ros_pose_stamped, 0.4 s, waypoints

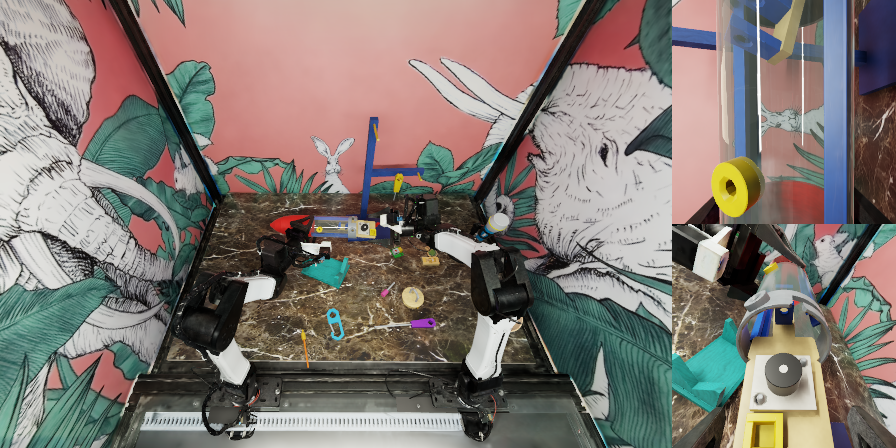R 437 -63 180, 14 96 -24, 92 -4 39, 80. L 441 134 182, 86 -50 -8, -13 -7 -99, 71. Camera -106 52 886, 62 0 -78, 0 -100 0
right_pose: {position: {x: 0.4366, y: -0.0627, z: 0.1796}, orientation: {x: -0.479, y: -0.625, z: -0.540, w: 0.298}}
right_gripper: {position: 0.0801}
left_pose: {position: {x: 0.4411, y: 0.1338, z: 0.1824}, orientation: {x: -0.405, y: 0.614, z: -0.608, w: 0.299}}
left_gripper: {position: 0.0707}

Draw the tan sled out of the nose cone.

right_pose: {position: {x: 0.4386, y: -0.0629, z: 0.1788}, orientation: {x: -0.481, y: -0.624, z: -0.541, w: 0.294}}
right_gripper: {position: 0.0804}
left_pose: {position: {x: 0.4411, y: 0.1338, z: 0.1825}, orientation: {x: -0.405, y: 0.614, z: -0.608, w: 0.300}}
left_gripper: {position: 0.0302}
